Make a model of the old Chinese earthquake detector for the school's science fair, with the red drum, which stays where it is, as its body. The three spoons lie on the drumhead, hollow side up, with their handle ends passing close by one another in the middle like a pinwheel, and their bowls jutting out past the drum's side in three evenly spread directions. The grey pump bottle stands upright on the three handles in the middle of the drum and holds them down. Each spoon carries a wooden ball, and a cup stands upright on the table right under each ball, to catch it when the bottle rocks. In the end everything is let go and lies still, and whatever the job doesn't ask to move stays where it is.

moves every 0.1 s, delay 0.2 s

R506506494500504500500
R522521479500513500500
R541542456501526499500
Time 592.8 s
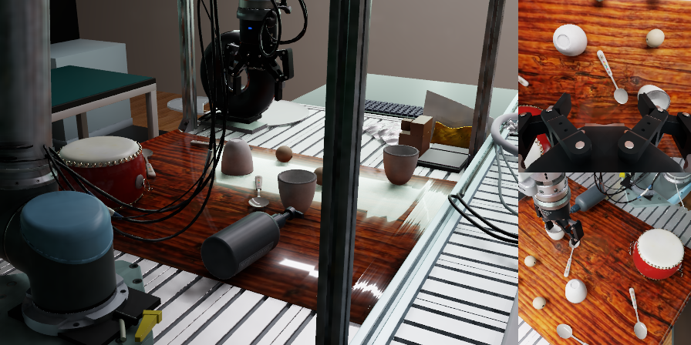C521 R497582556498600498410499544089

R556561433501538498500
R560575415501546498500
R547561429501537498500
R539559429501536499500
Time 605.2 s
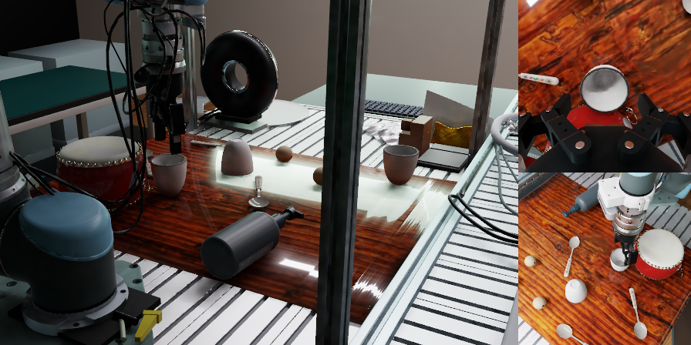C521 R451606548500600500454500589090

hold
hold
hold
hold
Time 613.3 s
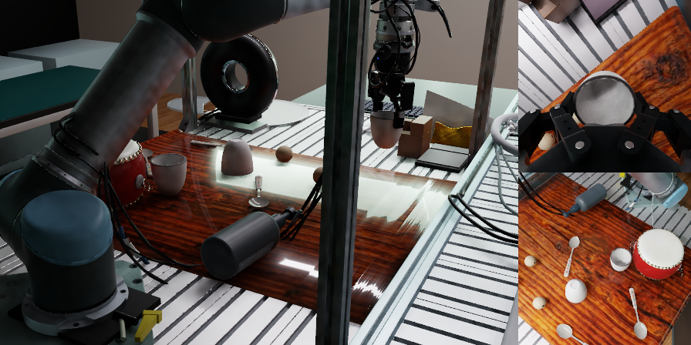C521 R570601578500600500460500592078

hold
hold
hold
hold
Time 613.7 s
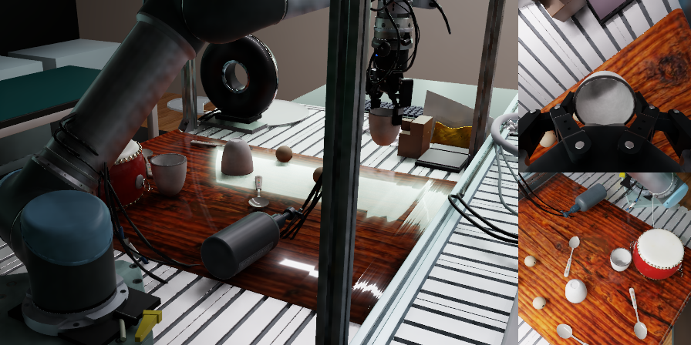C521 R569600579500600500458500591078

hold
hold
R501499499
R501498499
R501498500
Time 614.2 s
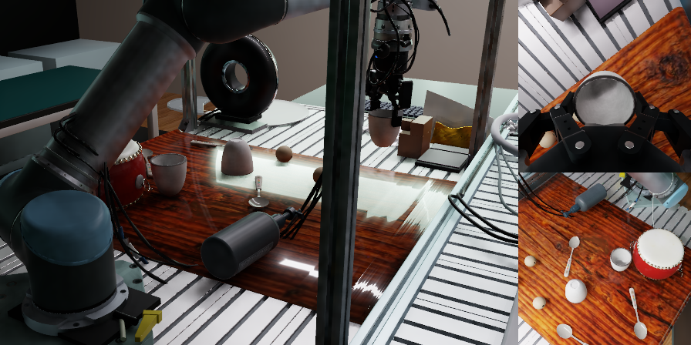C521 R569601579500600500459500591078

hold
hold
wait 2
R492501505500497500490
R468501517500491500490
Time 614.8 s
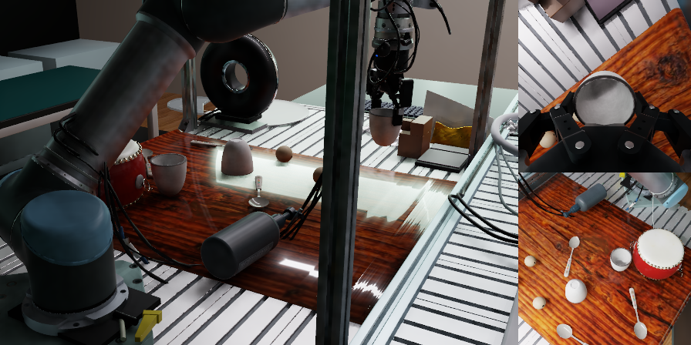C521 R569600579500600500459500591078

R431501534500482500490
R385499551500471500490
R398499544500474500490
R362500549500466500490
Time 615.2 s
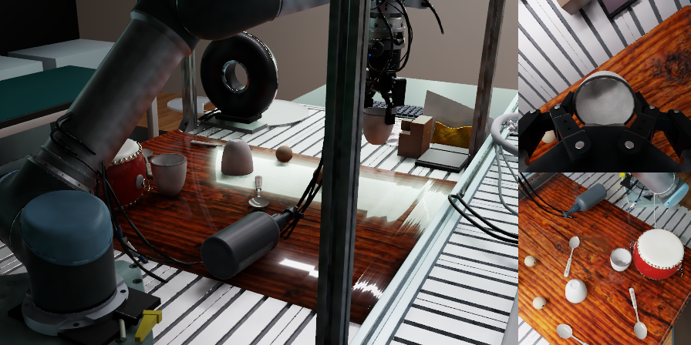C521 R560600584500600500451500587078

R393500535500473500490
R353502535500464500490
R384502525500472500490
R340505520500461500490
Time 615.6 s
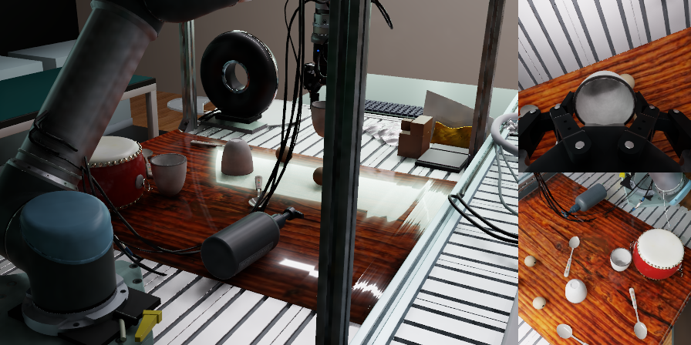C521 R531600596500600500430500572078

R375504512500469500490
R333508501500459500490
R370507497500468500490
R333512481500458500490
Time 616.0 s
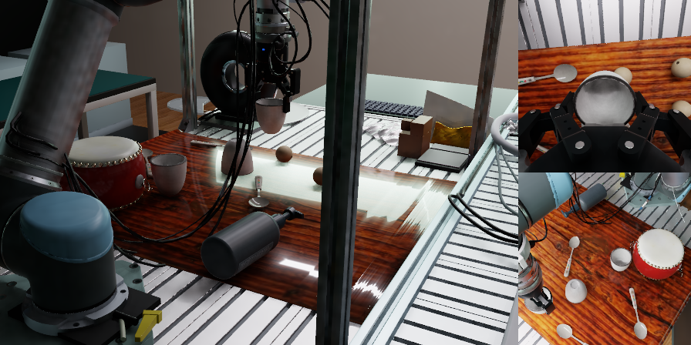C521 R497600602500600500413500549078

R372510481500467500490
R341515462500458500490
R379512466500468500490
R355517446500460500490
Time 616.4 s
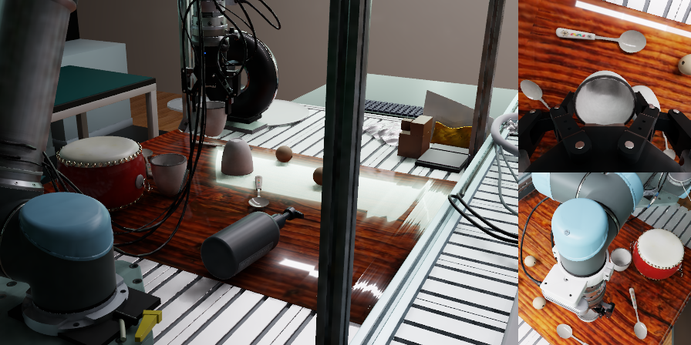C521 R465602601500600499403500523078

R391513455500469500490
R375518436500463500490
R407514449500472500490
R397519433500467500490
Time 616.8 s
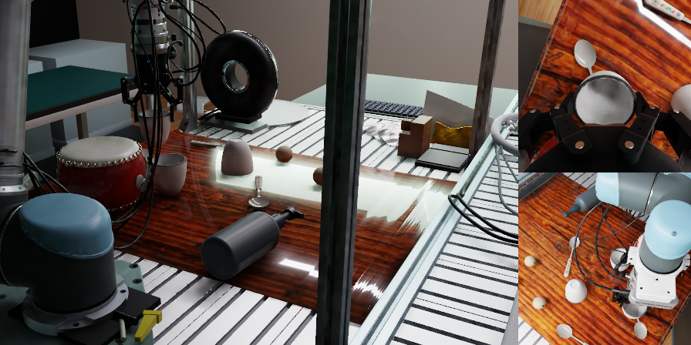C521 R433606591500600499400500493078

R399521425500466500490
R421517438500473500490
R430517439500474500490
R449513452500480500490
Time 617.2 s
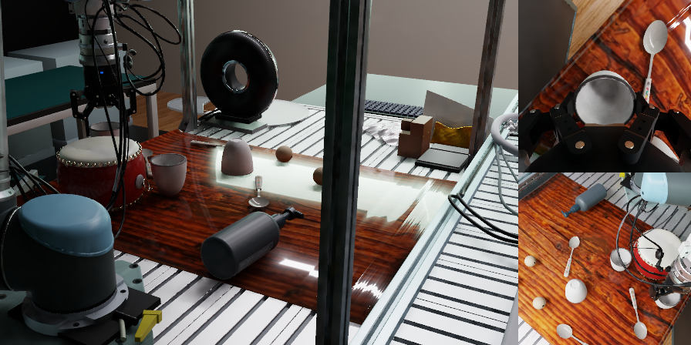C521 R408609577500600500406500467078

R465510466500486500490
R478507478500491500490
R488504488500496500490
R494503493
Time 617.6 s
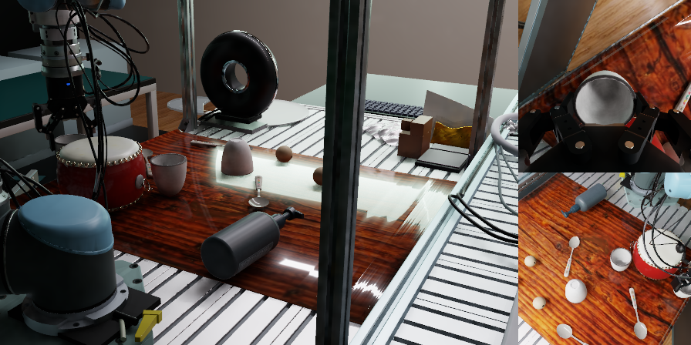C521 R393613565500600500413500450078

R497502496
R499501498
hold
hold
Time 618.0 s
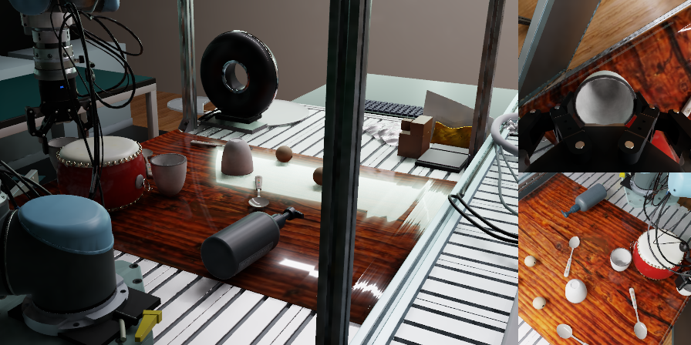C521 R392613563500600500414500448078

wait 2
R501501500
R502502499
R502503498
R503504497
R503504496
R503504496
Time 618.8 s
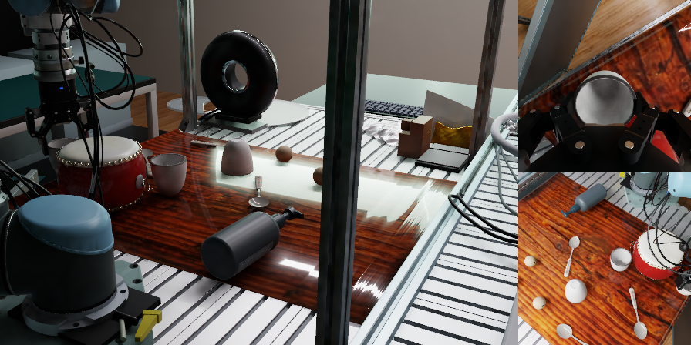C521 R392614563500600500414500449078

R502504497
R502504497
R502503497
R502503497
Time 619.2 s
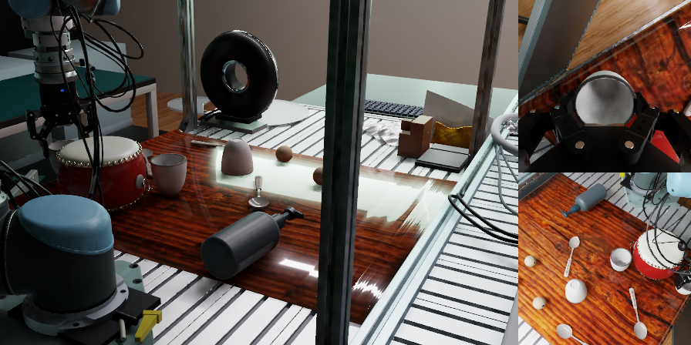C521 R392615562500600500414500449078

R502503497
R502503498
R501503498
R501503498
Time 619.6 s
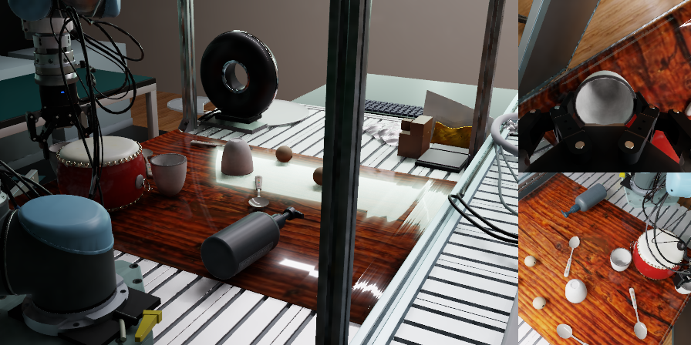C521 R393616561500600500414500449078

R502503498
R502503498
R502503498
R501502499
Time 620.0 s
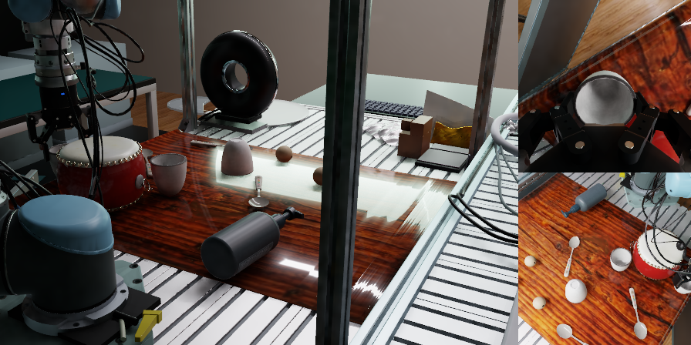C521 R393616561500600500414500449078

hold
hold
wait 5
R501501499500499500514
R501501499500499500512
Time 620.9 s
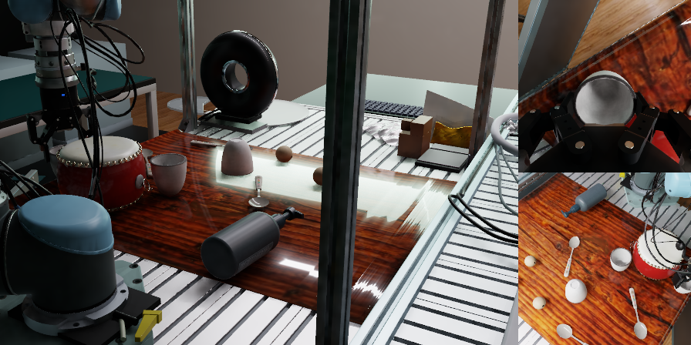C521 R393617561500600500414500449078

R501501499500499500512
R501500499500500500512
R501500499500500500512
hold
